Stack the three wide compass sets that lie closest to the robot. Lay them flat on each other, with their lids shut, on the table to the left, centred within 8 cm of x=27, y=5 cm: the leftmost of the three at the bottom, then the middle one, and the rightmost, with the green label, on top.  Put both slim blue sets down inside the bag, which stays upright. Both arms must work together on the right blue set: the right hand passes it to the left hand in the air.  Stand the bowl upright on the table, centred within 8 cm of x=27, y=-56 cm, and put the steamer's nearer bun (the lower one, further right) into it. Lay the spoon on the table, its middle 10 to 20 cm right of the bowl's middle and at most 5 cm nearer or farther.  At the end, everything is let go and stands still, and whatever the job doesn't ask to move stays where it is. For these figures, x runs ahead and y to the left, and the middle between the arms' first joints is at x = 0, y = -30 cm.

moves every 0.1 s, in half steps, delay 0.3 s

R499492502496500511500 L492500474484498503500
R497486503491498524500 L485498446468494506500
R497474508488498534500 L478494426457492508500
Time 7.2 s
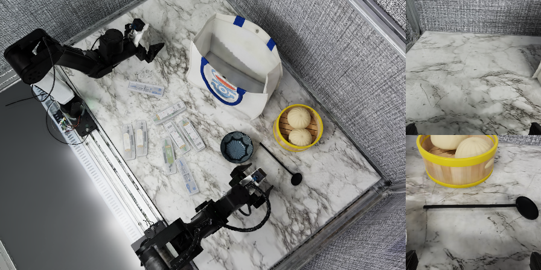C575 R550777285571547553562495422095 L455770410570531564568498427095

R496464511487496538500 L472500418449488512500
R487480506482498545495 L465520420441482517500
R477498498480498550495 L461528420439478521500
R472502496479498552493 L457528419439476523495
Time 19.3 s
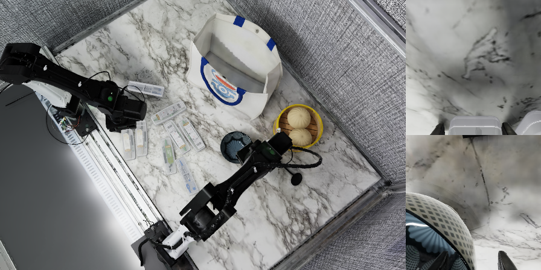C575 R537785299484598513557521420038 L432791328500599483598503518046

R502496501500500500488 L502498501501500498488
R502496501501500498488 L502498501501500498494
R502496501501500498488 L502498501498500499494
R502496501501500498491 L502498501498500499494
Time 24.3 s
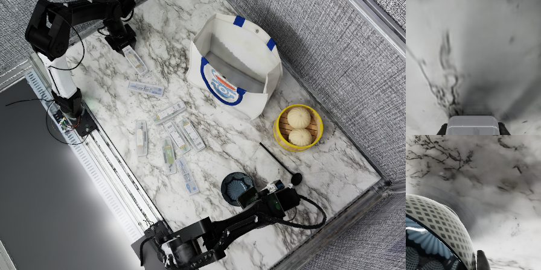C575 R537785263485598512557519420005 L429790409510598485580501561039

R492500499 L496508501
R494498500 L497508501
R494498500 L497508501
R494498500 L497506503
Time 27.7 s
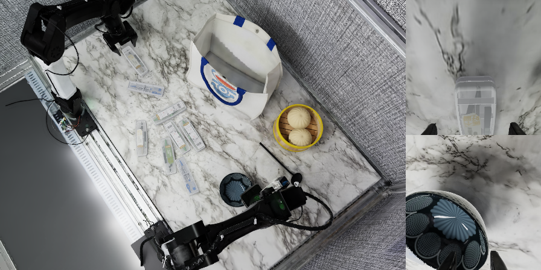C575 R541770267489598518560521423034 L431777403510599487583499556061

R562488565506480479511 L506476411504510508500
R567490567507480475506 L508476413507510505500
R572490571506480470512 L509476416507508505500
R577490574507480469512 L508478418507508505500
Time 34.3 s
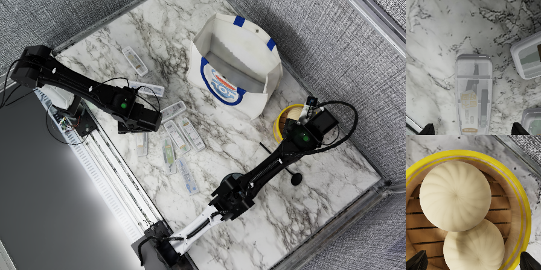C575 R586774323529590533593481470078 L445780324497600500599503510066

R511516500502498501500 L505534498
R510520497 L503530499
R508528494 L500528500
R508526494501498504500 L500528500
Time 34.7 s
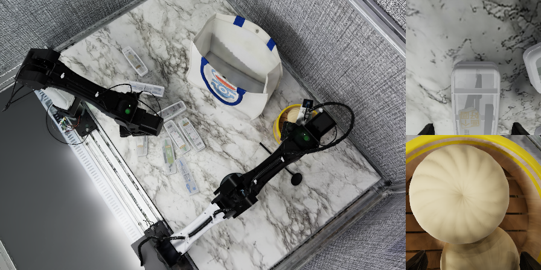C575 R586779324527590533595481474078 L446785324497600500599503510066

R508526494 L499528502
R508524494501500504500 L497524501
R508516496 L497518501
R506514496 L497514501
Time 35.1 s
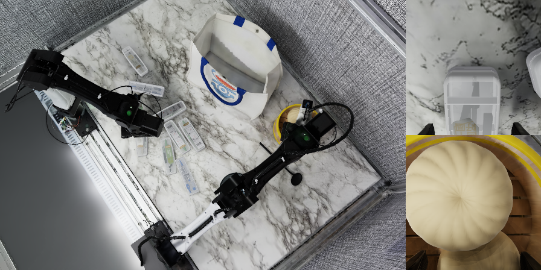C575 R586782324526591532595482474078 L446788323498600500599502511066

R504512495 L497512501
R502510494 L495512502
R503510492 L492512504
R503510492 L492510504
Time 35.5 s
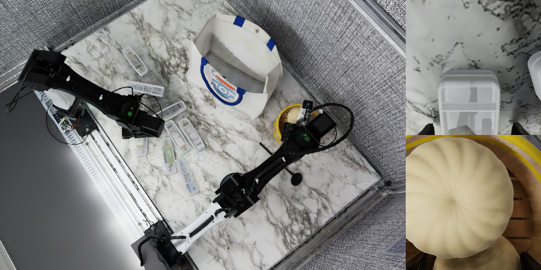C575 R587783324526591532595481474078 L447789323499600500599501511066

R503510492 L492510504
R503510492 L493510502
R503510492 L493510502
R502510494 L493510502
R503510492 L495510502
R503510492 L492510504
R503510492 L495508502
R503510492 L495508502
R503510492 L497506501
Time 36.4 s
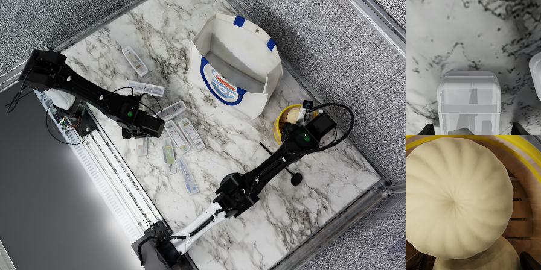C575 R587783324527591532595481474078 L446790323498600500599502511066

R501510492 L495506502
R501510492 L495506502
R503510492 L495506502
R501510492 L497506501
R501510492 L497506501
R501510492 L497504501
R501510492 L497504501
R501510492 L497504501
R501510492 L497504501
R501510492501500504495 L497504501499500502495
R503510492501500504495 L497504501499500502495
R501510492501500504492 L497504501500500500492
R501510492501500504492 L498502499500500500492
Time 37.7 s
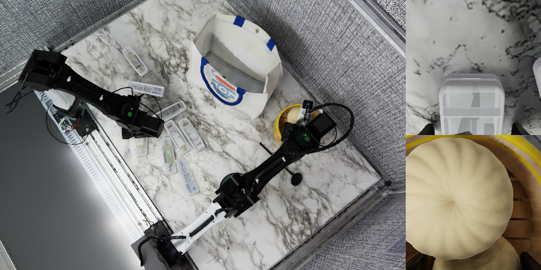C575 R587783324527591532595481474076 L446790324498600500599502511064

R501510492501500504492 L498502499500500500492
R501510492501500504492 L500500500500500500492
R501510492500500506492 L500500500500500500492
R498510493500500506492 L500500500500500500492
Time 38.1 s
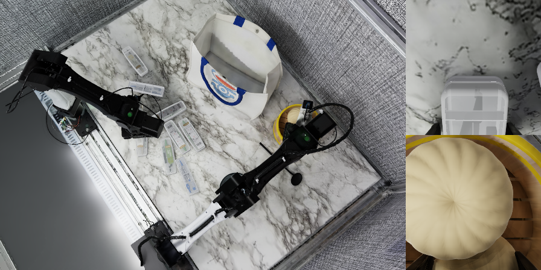C575 R587783324527591532595481474065 L446791324498600500599502511053

R498510495498500506492 L500500500500500500492
R495508496499500504492 L500500500500500500492
R495508496499500504492 L500500500500500500492
R495508496499500504492 L500500500500500500495
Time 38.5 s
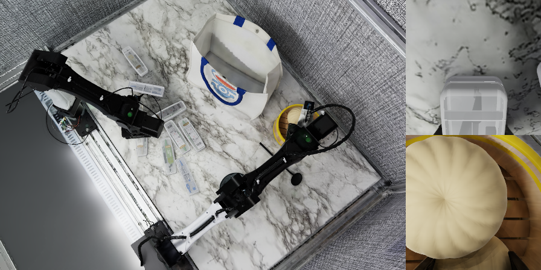C575 R588783324526591533595482474055 L446791324498600500599502511042

R495506496499500504495 L500500500500500500495
R495506496499500504495 L500500500500500500506
R494484500502500501506 L500474500
R492462504506500496500 L500450500
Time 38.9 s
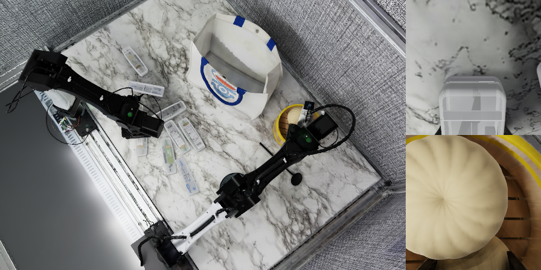C575 R588783324526591533595482474053 L446791324498600500599502511042

R492420510510500489500 L498418516500498500500
R492378516517500483500 L499390532499494497500
R493352514520500480500 L492404552499490497500
R490340516523500476500 L481430570500488500500
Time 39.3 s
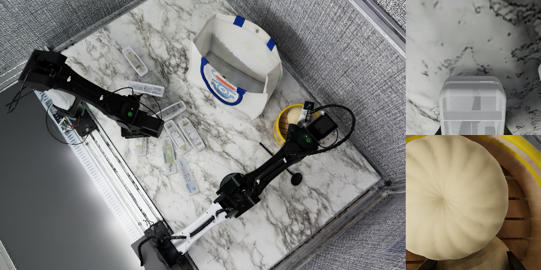C575 R587783323526591533595482474053 L445788324496600500599503511042

R488340517526500475500 L472456577501490504500
R488380517522500480500 L477470553
R469412497517500489500 L479476552499498502500
R451436476512502496500 L482478557500496500500
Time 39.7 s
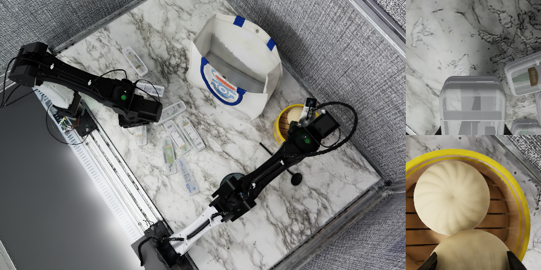C575 R587767324533586539593476473053 L446776333499600499598501521042

R433442461511502500500 L481478572500492500500
R457430478513502492500 L483482553
R462428480516502491500 L482484551500498500500
R460442475513502494500 L480486556500496500500
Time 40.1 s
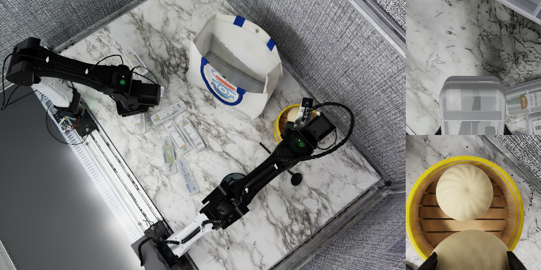C575 R579764319531586539594478473053 L444774343498600499596502528042

R441462458508502501500 L479484571501492498500
R456462467508502501500 L482486555
R456460467509502499500 L484486552501498498500
R451464464508502501500 L482488555501498498500
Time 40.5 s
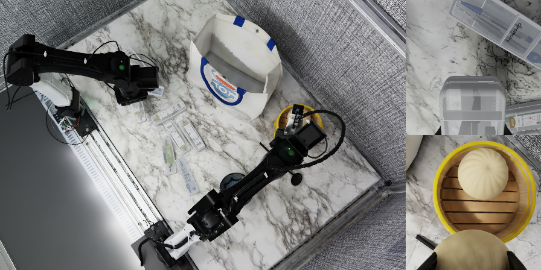C575 R571761313530586540594479473053 L442773353498600499594502534042

R438474448505502504500 L481488570501492498500
R457468461506502500500 L485486554
R458468462508502501500 L489486554501498498500
R451476459506502502500 L492486559501498498500
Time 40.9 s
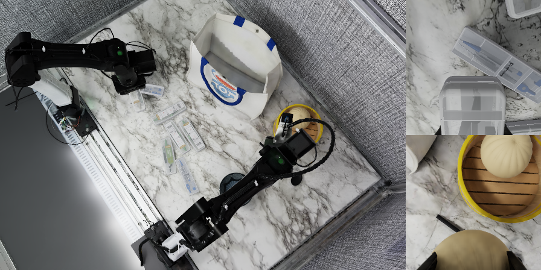C575 R561762306526588539595483474053 L440773363498600499591502541042

R438486448504502506500 L493486574501492498500
R453480460 L497488556
R455480460503500503500 L498490554501498496500
R448488456502500505500 L496490560501496496500
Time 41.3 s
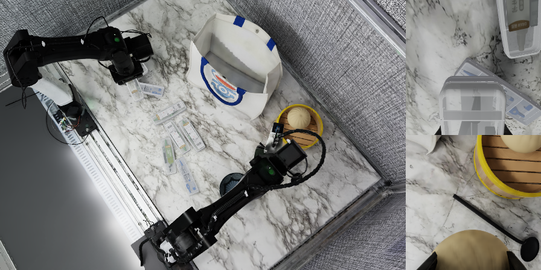C575 R553762298523589538595487473053 L438772373498600498588503547042

R435498445499500508500 L496490577501492496500
R446494455500500506500 L501490562503496497500
R447496458502498505500 L502494560504498495500
R444504454502498507500 L501496564504496495500
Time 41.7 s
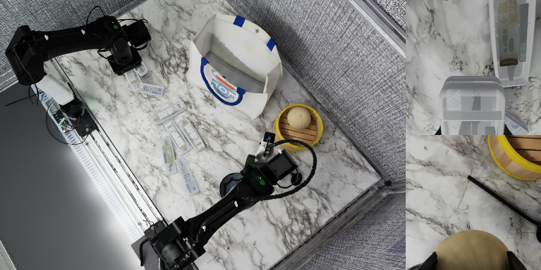C575 R545764291520591538596490473053 L435773382497600497585504553042

R433514444499498508500 L497500580504492495500
R451502459 L502496566505494493500
R462518469501498503500 L506508555506498494500
R469534478503498503500 L507518547506500494500
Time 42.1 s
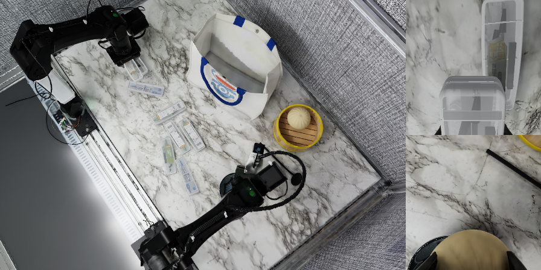C575 R537767283516592536596494473053 L434774391497600496582505558042

R472548477 L506526549506498496500
R482534485504498499500 L505522544504498495500
R496518499506498494500 L506520532506500496500
R506510508507498492500 L507518522506502496500
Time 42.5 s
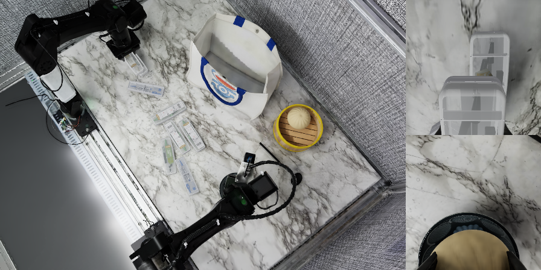C575 R530775277510594533596499473053 L433778398497600497580504560042

R507510509507500492500 L505518515506504496500
R506512508506500494500 L503520510
R504512506506500496500 L501518509
R502508505 L502510511
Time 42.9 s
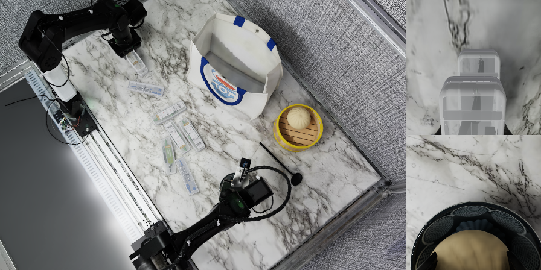C575 R529780276511593534596498473053 L433781401498600498579503561042

R502508505 L503510510
R501510504 L501512509
R499514504 L499514508
R499514504 L499514508
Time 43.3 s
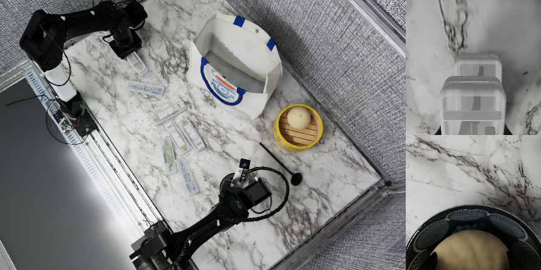C575 R530782277513593535596497473053 L434783401499600498579502561042

R499508504 L501510509
R499502504 L501504509
R499498504 L499502508
R497500503 L498500506
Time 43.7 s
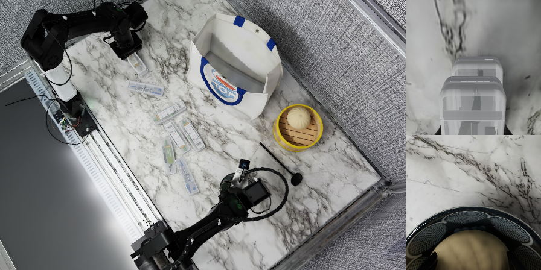C575 R530784277513593535596497473053 L434785401499600498579502561042

R497500503 L498502506
R497500503 L498500506
R495500502 L498500506
R496500501 L500500506
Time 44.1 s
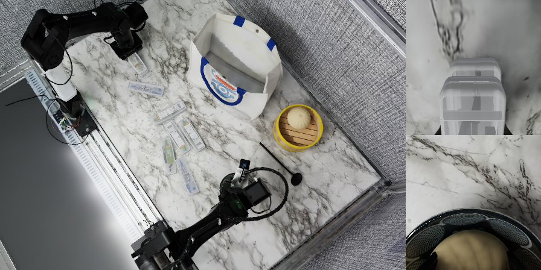C575 R530784277513593535596496473053 L434785401499600498579502561042

R496500501 L500500506
R496498501 L500500506
R495498502 L498500506
R495498502 L498500506
R496498501 L498500506
R496498501 L498500506
R495498502501500503527 L498500506500500500523
R495498502501500503527 L498500506500500500523
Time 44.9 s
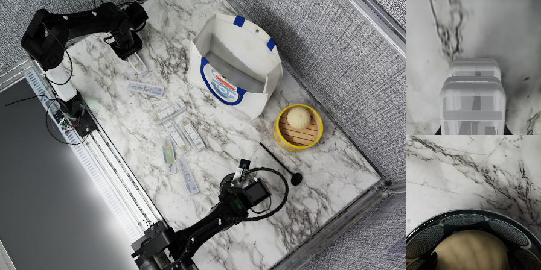C575 R530784277514592536596496473053 L434785401499600499579502561042

R496498501501500503516 L498500506500500500514
R496498501 L498498506
R495498502 L498498506
R496498501 L499498504
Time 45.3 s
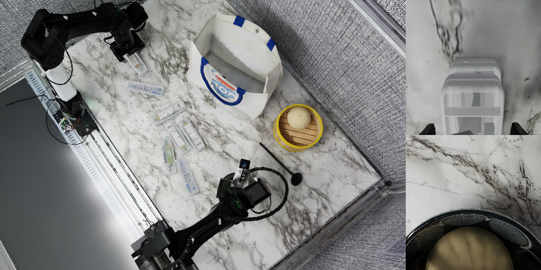C575 R530784277513592536596496473079 L434786401499600499579502561064

R496474501 L501462503
R495448502 L502426501500504500500
R499416504500498500500 L509410486501520498500
R506386506501496496500 L513408469503536497500
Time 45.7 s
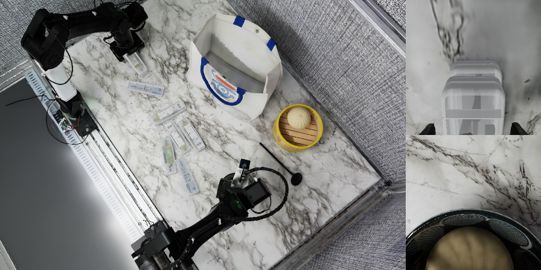C575 R530784277513593535596496473079 L433785401499600498579502561064

R519394511496484492494 L510428448500550500500
R526418511488476492494 L513446441499556502500
R530456511481468493490 L513460445500558500500
R531484509475466493493 L514466450501558498500
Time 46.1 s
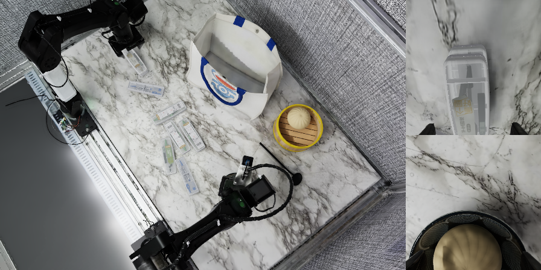C575 R533771279515592537597494475077 L436775398499600499586501551064

R534496506475464493489 L516466450503558497500
R537494509476462489492 L516470450501558498500
R541492515477462487488 L514476448501558498500
R541492517477460487491 L514478450501558498500
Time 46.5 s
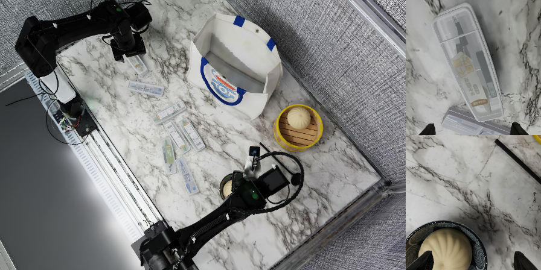C575 R540766283514594532599489490064 L438771389498600498597502525064

R541494517476460489488 L514478448501558496500
R540496514476460491492 L513480447501558496500
R538500512477460494489 L513482447501558498500
R536502511477458494493 L512482449501558498500
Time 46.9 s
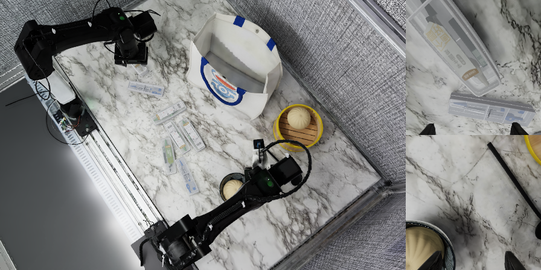C575 R549766287514596526598483510048 L441769381498600499600502496064

R536502511476458496492 L512484449501558498500
R536504511474458495495 L514482450501558496500
R534506512473458497500 L514480450501558496495
R531508509473458499500 L514480450501558496495
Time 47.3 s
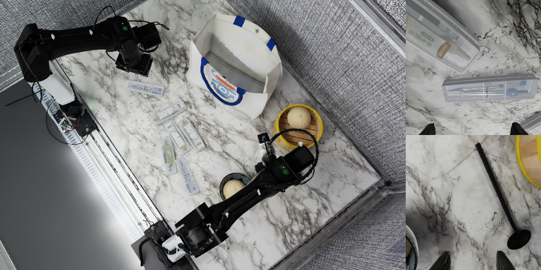C575 R558767291514597520594480529036 L444769372497600499594503467064

R529512508473458503500 L515480452501558496500
R528518506473460505500 L519480454502556494500
R521534501471462509500 L521478454500556494500
R513550498470464513500 L522478455500558494500
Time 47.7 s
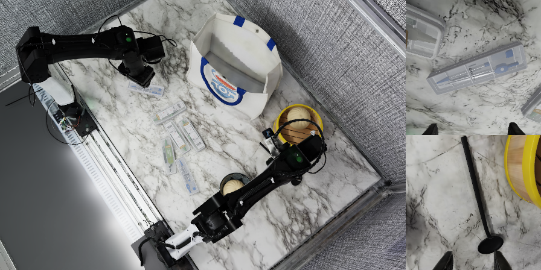C575 R567769296515598515585480548034 L445768363496600499581503441060

R495560490471472517500 L525476454500558494500
R482562485474480520500 L526480452500558494500
R469538478479488518500 L526484452499558496500
R473512482485492512500 L525486454499558497500
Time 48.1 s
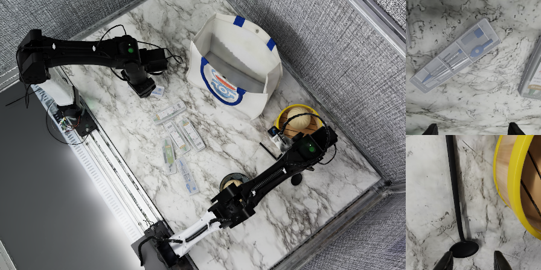C575 R575777300513599508576485563034 L447767355497600500561502421060

R476494483489496507500 L527488454499558497500
R479490488492496506500 L526488452499558496500
R481490489492498506500 L526488450499558496500
R481490489492498504500 L526486450499558496500
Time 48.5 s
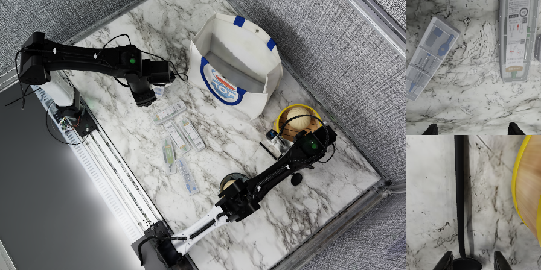C575 R574783299507600503574493567034 L449767347497600501536502407060

R483490489492498504500 L528486451499558496500
R483494489492498504500 L526488452499558497500
R486488493495498502500 L526490452499558497495
R486488493495498502500 L526490452499558497495
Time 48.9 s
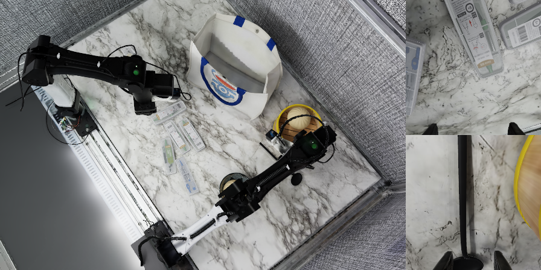C575 R573783298506600502574494567034 L451766340498600501508501400060

R484488492495498502500 L525490449499560497500
R484490492495498502500 L525488449499560497500
R486488493495498502500 L525488449499560497500
R489480496 L525490449499558497500
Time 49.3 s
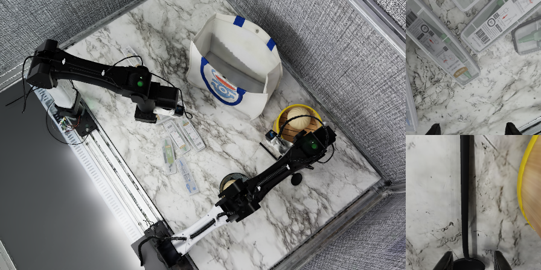C575 R573783298506600502574494567034 L454766333498600501480501402055

R491476497 L525490449497558497500
R491476497 L525492449497560497500
R490478499 L525492449497560497500
R491480497 L525492447499560497500
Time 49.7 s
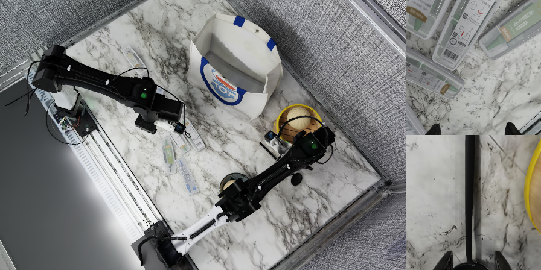C575 R573784298504600501574496567034 L456766325498600501453500412055

R489482496 L523494447499560497500
R489484494 L523496447499560497500
R489486494 L523498449499560497500
R489486494 L523500449499560497500
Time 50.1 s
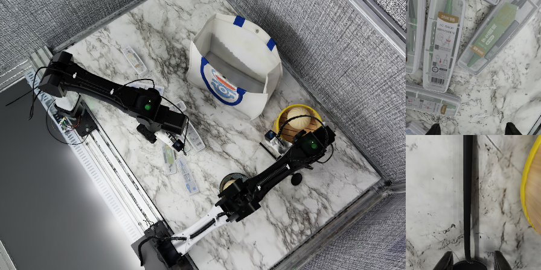C575 R573783298505600501574495567034 L460767318499600501430500429055

R489486494 L523506449496560499500
R489486494 L519512452496556499500
R489486494 L516510461496544499500
R489486494 L515512471497532497500
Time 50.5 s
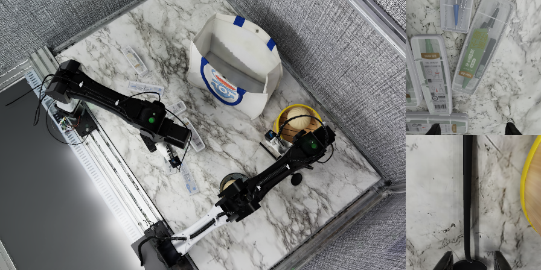C575 R573783298505600501574495567034 L463768312500600502413501451055

R489486494 L515512476495522496500
R489486494 L516512480496516494500
R489486494 L515516482496512494500
R489486494 L511518483495510496500
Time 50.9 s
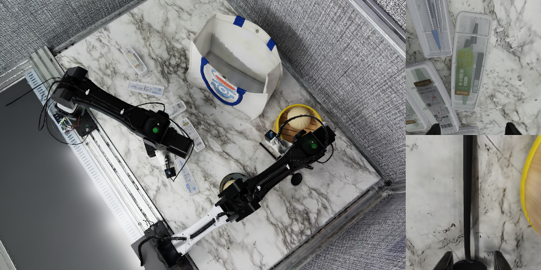C575 R573783298505600501574495567034 L464771309498600503405499467055

R489486494 L507520486497510497500
R489486494 L505522485496510499500
R489486494 L505520487496508499500
R489486494 L505514487496506499500
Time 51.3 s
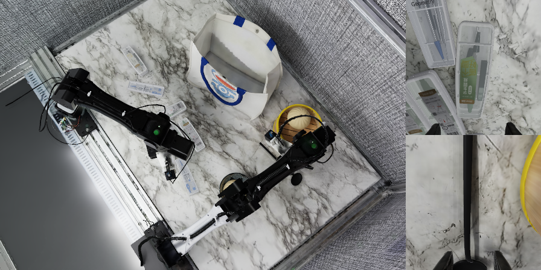C575 R573783298505600501574495567034 L465773308500600502404501471055

R489486494 L504508489
R489486494 L502504488
R489486494 L501504490
R489486494 L501504490
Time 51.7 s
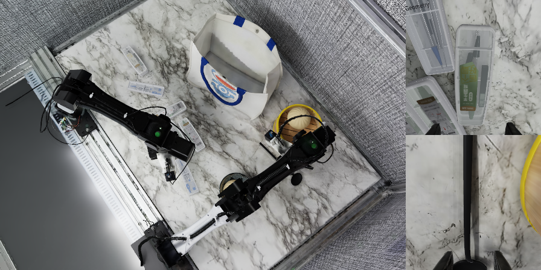C575 R573783298505600501574495567034 L465775308500600502404501473055

R489486494 L501504490
R489486494 L501504490
R489486494 L501504490
R489486494 L500504489
R489486494 L499502491
R489486494 L499500496
R489486494
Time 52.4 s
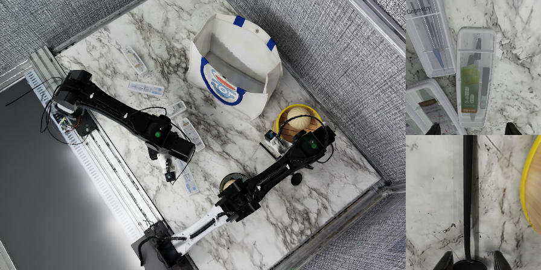C575 R573783298505600501574495567034 L466776307501600501403501474055

R489486494
R491486495
R492486497
R492486497
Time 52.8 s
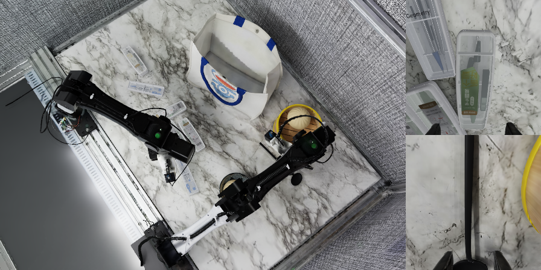C575 R572783298505600501574496567034 L466776307501600501403501475055

R492486497
R492488497
R493488495
R493488495
